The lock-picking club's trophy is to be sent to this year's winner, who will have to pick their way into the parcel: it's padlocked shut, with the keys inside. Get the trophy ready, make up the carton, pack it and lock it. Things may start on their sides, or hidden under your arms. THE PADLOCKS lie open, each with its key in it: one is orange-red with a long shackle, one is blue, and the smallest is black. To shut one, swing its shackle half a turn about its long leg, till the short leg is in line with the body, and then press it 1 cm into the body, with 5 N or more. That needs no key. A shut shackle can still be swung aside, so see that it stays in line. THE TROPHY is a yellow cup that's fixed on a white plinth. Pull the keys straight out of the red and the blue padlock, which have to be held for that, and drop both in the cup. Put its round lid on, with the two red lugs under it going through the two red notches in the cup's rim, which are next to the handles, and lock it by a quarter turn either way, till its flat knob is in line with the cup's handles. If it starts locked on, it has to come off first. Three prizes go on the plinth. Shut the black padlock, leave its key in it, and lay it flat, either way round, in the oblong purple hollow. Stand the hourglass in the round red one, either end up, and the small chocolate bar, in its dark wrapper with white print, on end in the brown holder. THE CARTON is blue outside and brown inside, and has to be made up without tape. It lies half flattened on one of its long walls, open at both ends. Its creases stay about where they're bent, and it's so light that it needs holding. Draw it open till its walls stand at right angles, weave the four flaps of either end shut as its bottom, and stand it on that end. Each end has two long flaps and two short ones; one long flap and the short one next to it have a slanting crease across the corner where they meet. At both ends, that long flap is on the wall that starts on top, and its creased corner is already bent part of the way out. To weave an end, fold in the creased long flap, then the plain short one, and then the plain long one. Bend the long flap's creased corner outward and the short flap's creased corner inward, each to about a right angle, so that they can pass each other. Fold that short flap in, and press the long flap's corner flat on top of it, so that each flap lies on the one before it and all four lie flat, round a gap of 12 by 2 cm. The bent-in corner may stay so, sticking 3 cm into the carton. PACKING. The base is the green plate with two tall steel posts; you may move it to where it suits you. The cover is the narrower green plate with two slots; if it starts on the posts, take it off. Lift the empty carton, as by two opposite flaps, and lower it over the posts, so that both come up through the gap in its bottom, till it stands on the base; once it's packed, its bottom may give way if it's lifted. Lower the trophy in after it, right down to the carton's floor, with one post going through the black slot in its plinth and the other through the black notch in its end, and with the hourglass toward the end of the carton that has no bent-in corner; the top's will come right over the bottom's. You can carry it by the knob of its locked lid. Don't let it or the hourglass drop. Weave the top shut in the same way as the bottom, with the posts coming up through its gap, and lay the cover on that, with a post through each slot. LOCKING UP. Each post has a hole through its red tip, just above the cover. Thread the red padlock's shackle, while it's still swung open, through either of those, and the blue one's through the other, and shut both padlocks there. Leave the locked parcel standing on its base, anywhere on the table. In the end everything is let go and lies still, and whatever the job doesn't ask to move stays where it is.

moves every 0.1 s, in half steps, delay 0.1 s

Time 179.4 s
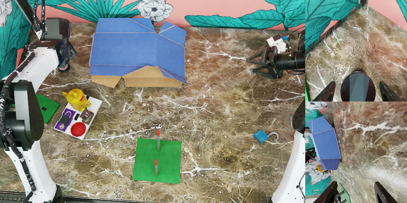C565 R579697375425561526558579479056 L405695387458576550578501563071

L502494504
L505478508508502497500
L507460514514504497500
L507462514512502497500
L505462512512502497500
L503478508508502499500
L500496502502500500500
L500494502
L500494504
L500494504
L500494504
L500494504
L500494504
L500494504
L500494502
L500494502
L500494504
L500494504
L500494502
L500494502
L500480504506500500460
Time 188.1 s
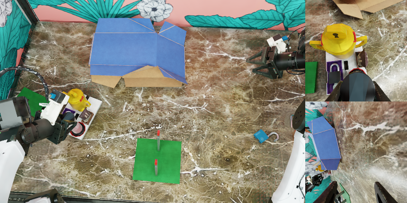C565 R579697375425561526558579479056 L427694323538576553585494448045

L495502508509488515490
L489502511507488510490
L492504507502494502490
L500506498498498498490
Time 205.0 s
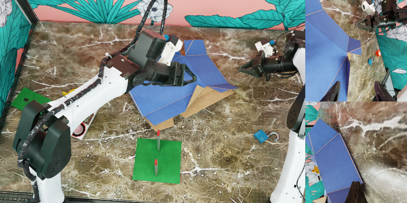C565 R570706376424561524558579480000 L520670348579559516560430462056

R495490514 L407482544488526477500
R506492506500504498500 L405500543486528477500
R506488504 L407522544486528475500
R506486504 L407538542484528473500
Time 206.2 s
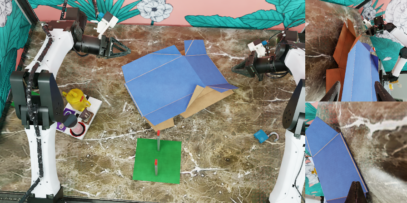C565 R566707377424561524557579480000 L474682378593536501532418453056

R506492504 L504520496503508492500
R506492504 L508508497501504492500
R506492504 L508512495495504492500
R506492504 L506516494491502493500
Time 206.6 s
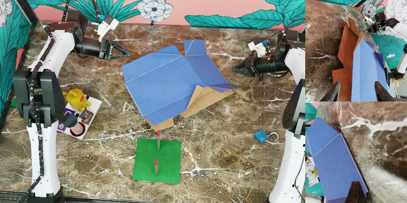C565 R566706377424561524557579480000 L474685379593536501530421447056

R506492504 L505516492491502493500
R506492504 L507516491489502493500
R506492504 L505516492489502493500
R506492504 L505514492489502493500
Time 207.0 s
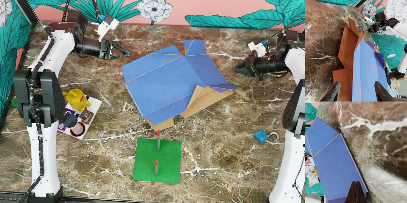C565 R566707377424561524557579480000 L474685379593536501530422446056

R504492504 L507514491489502493500
R502492502 L507514491489502493500
R500494500 L505514492489502493500
R498494500 L505514492489502493500
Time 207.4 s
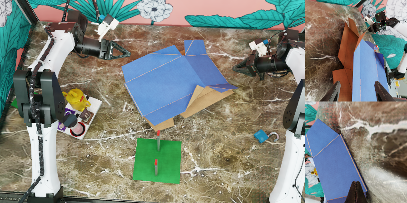C565 R567706377425561524558579479000 L474685379593536501530422446056

R498494500 L507514491489502493500
R498494500 L505514492489502493500
R498494500 L505514492489502493500
R498494500 L505514492489502493500
R498494500 L507514491489502493500
R498494500 L507514491489502493500
R498494500 L505516492489502493500
R498494500 L505516492489502493500
R498494500 L505516492490502495500
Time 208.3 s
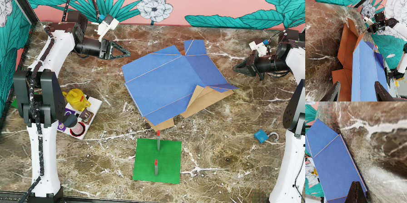C565 R567706377425562524558579479000 L474684379594535501529421446056

R498494500 L506518494490502495500
R498494500 L506518494490502495500
R498494500 L507524489485502491500
R498494500 L507530487479502487500
R498494500 L507532487479502489500
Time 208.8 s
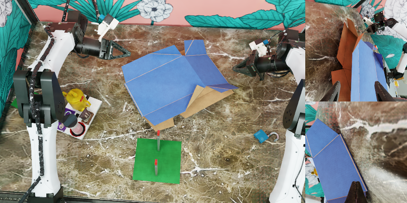C565 R567706377425562524558579479000 L474684379594534500528421446056

R498494500 L507534487479502491500
R498494500 L503522492488502497500
R498494500 L502508498496500500500
R498496500 L502506498
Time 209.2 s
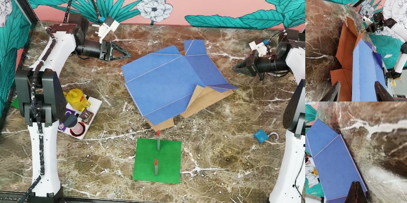C565 R567706377425562524558579479000 L474686378595532499527419448056

L502508498
L502508498
L502508496
R500504498 L502508496
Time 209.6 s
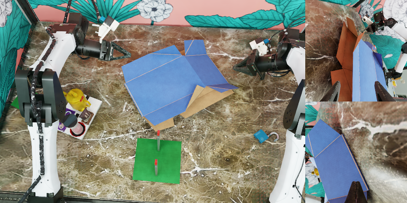C565 R567705378425561525558579480000 L474686379595532499527419448056

L502508496
L502508496
L502508496
R498504498 L502508496
L502508496
L502508496
L502508496
L502506496
L502506496
L502506496
L502506496
L502506496
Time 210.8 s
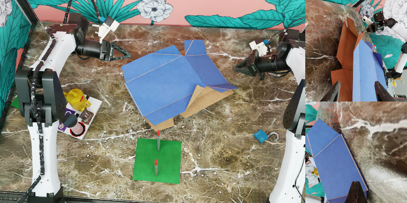C565 R567706377425561524558579479000 L474686378595532499527419448056

L502504498
L502504498
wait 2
R490528505 L518510495504502500500
R483554511 L533518490510502499500
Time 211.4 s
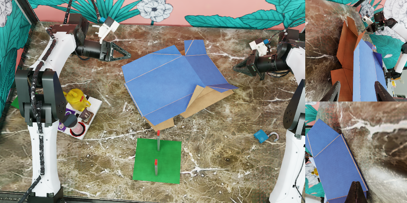C565 R567706378425561525558579480000 L474687378595532499527419449056

R473562516 L543524479510502499500
R463562519500502498500 L551510476512502499500
R455568515 L547492483516502501460
R457574511492502501500 L539488487514500503460
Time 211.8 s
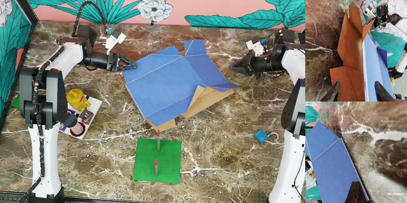C565 R564709380425561527558579482000 L480695372595532496526416452047

R469566510492504501500 L524480498531496514463
R478564507490504501500 L513478507546494525483
R490558499488504501500 L507472516566494534495
R494554494488502501500 L506466524579494539500
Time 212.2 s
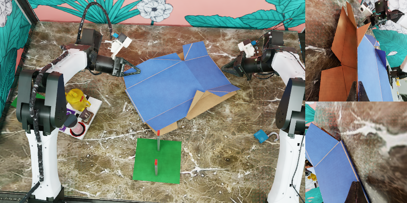C565 R558712381425561527558580481000 L483695368593537499531422445003

R496530498494502498500 L504468524587494540500
R498508502498500498500 L504468526589494540500
R498508502 L502466528591492540498
R498510500 L502464530593492540498
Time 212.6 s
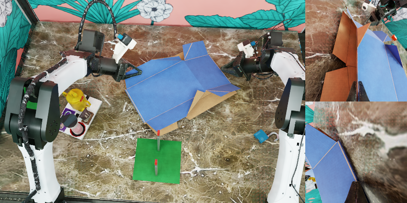C565 R558712381425561527557579480000 L484693366585551514543449425003

R498510500 L504462528591494538498
R496510500 L506460524591496536498
R496510502 L505466518574498531498
R498510502 L505472512560502524498
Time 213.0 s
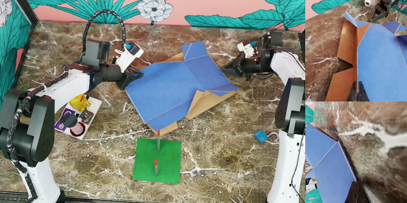C565 R558712381425561527557579480000 L485692364575558532549484414003

R496510502 L513466521535502514498
R494510502500500498500 L522460531517500507498
R494510500 L533444540512498503498
R492510501 L541432545512498503498
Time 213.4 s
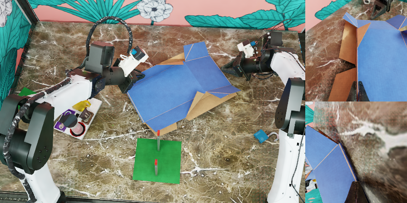C565 R558712382425561527557580480000 L487691363571560536548497412003

R492512497 L551430549514498501498
R489514493 L558430552514498499498
R489516491 L564434552514496495498
R487518489494500498500 L570440551514496495498
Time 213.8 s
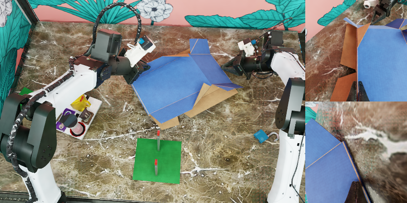C565 R558712383426560529558580482000 L492683367570562537547499412003

R485518487492500501500 L572450549514496495498
R483520485492498501500 L572460549512496497498
R481520483490498501500 L572472549510494497498
R477522482490498501500 L574478549510494497498
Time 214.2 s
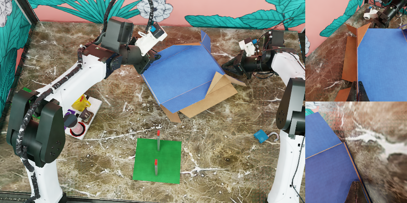C565 R559711383427561531558579483000 L501676372571560538547500412003

R475522480490496501500 L576486551510496497498
R470524478488496503500 L578494551510496497498
R466524474486494505500 L569500545510496497498
R464524468482494505500 L559504540510496497498
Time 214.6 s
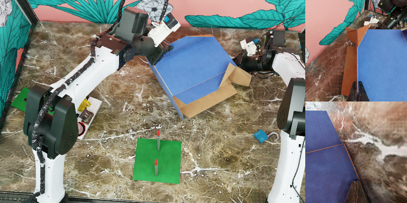C565 R560711384428561533559579483000 L511672378572558539547501412003

R481502463483494509500 L524498524512498497498
R499480462485494511500 L497490512514500495498
R513466459487492511500 L486492505514500497498
R527454462493494511500 L478492503512498499498
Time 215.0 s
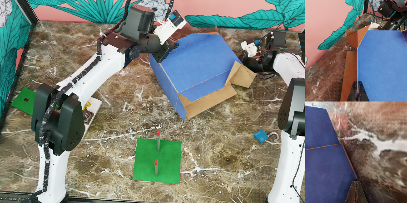C565 R561711382428562530559578480000 L515671379574556539546501411003

R524452476499494508500 L484492507510498501498
R525452490506496506500 L489494509510498501498
R514462499508496503500 L491500509508498503498
R504470504508496503500 L491504509504498506498
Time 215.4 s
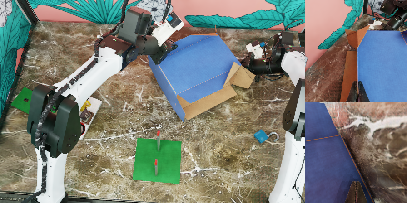C565 R564708377426562527557579477000 L513671378574555539546501411002

R494486502504496502500 L491504509505498508498
R488498501502496500500 L491504509505498508498
R488498503 L491504509505498508498
R494498502 L491504509504498506498
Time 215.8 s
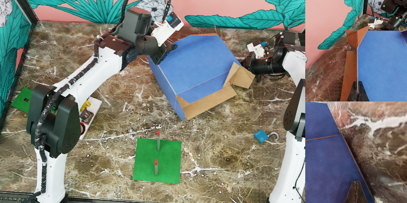C565 R565707377426562527557579478000 L513671377574555539546501411002

R494498502 L491504509506498506498
R494498502 L493504509506498506498
R494498502 L493504511506498506498
R494498502 L493504511506498506498
R496496502 L493504509506498506498
R496498502 L493504511506498506498
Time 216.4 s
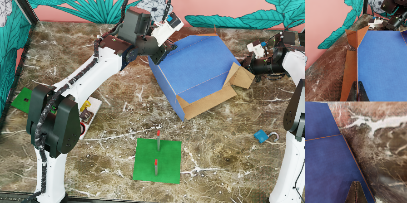C565 R564707377426562527557579478000 L513671377574555538546501411003

R498498502 L493504509506498506498
R498498502 L493504509506498506498
R498498502 L493504509506498506498
R498498502 L493504511506498506498
R498498502 L493504509506498506498
R498498502 L493504509506498506498
R498498502 L493504509504498506498
R500498502 L493502509504498506498
L493502509506498506498
L495502508506498506498
R500498504 L495502508506498504498
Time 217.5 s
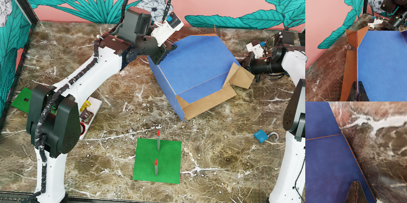C565 R564707377426562527558579479000 L513672377574555538546501411003

R496528504498500500500 L498502504502500502498
R490558505494500502500 L500500498500502500498
R485552517500502500500
R482548527502502500500 L498500500
R486540525
R491534521 L498502500500500502498
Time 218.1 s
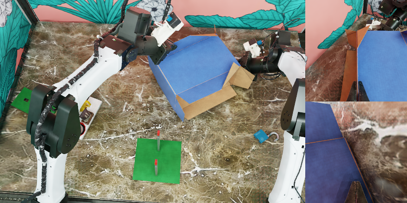C565 R562709379426561528558579482000 L513672377574555538546501411003

R492538507494504500500 L512512501
R491544493492504501500 L524522502498500504498
R489542487490504503500 L529520510
R487534485490502503500 L529518518
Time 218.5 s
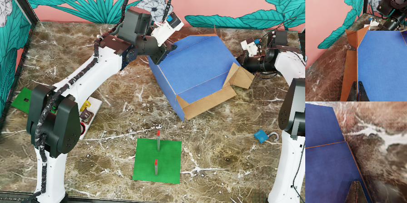C565 R560710381426560529558580483000 L513672378574556538546501411003

R487524483488502503500 L527508518500498500498
R485522479484502503500 L523498516502498498498
R506506472482502505500 L509498507
R528490466482502507500 L498498504504498498498
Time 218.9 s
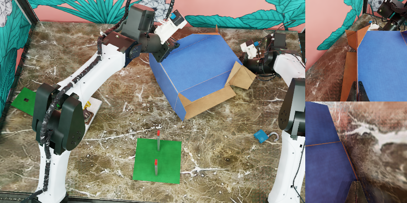C565 R560712381426560530558580482000 L515671379574556538545500411003

R548478465484502505500 L494500502
R562466470488500503500 L490502501502496498498
R551462486498500502500 L494500496
R532468498504498502500 L496500496
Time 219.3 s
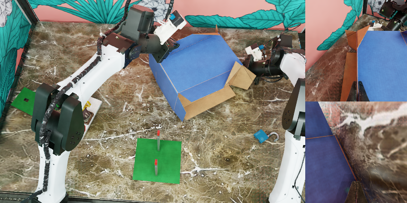C565 R566710377426562526557578476000 L515672379574555538545501411003

R510486495
R502488498502498502500
R500488502
R500490502
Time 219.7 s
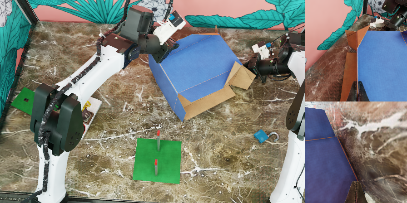C565 R570708376426562527558578477000 L515671379574555538545501411003

R500490502
R500490502
R500490502
R500490502
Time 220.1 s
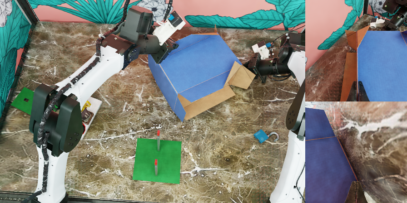C565 R569708376426562527558578478000 L514671378574555539546501411003

R500492502
R500492502
R500492502
R500494502
R502494502
R502494502
R502494502
R500494502
R500494502
R500494502
R500494502
R501484508499502484500
R501474514496502466500
